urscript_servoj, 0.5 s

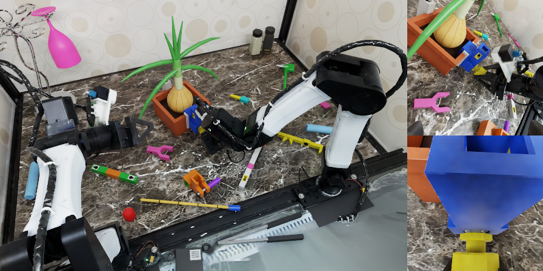R joints 56 98 40 11 30 24, 282 -32 37, 73 20 -65, 31 -95 7, 34. L joints 1 56 40 -33 54 6, 243 175 197, 40 -80 -45, -58 -60 55, 95. Camera -237 166 730, 59 -21 -78, -34 -94 0
servoj([0.9809, 1.7182, 0.6937, 0.1888, 0.5282, 0.4108]) # right
rq_move(164) # right
servoj([0.0112, 0.9859, 0.7017, -0.5679, 0.9432, 0.1000]) # left
rq_move(0) # left

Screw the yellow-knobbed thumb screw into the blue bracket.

servoj([0.8235, 1.6513, 0.5235, 0.5239, 0.1586, 0.6259]) # right
rq_move(255) # right
